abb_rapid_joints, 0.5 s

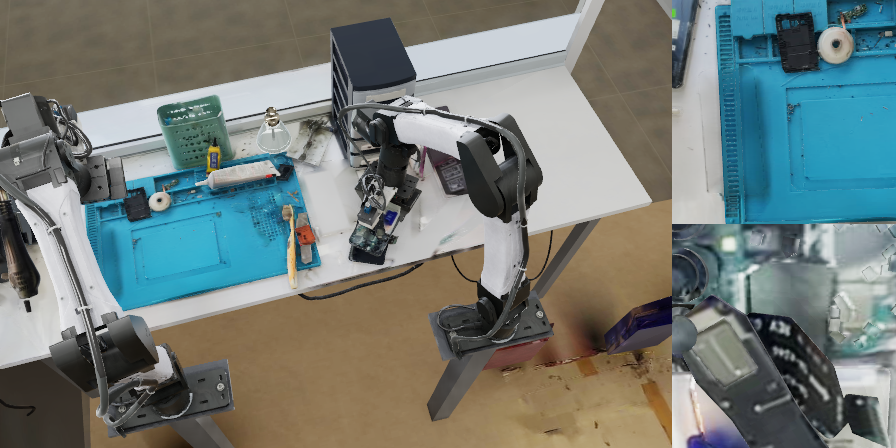R joints 23 108 76 -65 -9 -116, 278 -161 51, -16 12 -98, 65 76 -2, 75. L joints 11 77 99 -84 5 12, 273 349 306, 48 1 -88, -2 -100 -2, 92. Camera -341 85 1106, 50 -11 -86, -23 -97 0
T_ROB_R: MoveAbsJ [23.3,107.8,75.9,-64.7,-9.2,-116.1], vmax, fine, tool0;
T_ROB_R: g_MoveTo 75.1;
T_ROB_L: MoveAbsJ [11.4,76.7,98.6,-84.4,5.4,11.7], vmax, fine, tool0;
T_ROB_L: g_MoveTo 91.8;

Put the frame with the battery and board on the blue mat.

T_ROB_R: MoveAbsJ [36.0,106.5,83.7,-61.8,-10.4,-65.6], vmax, fine, tool0;
T_ROB_R: g_MoveTo 64.5;
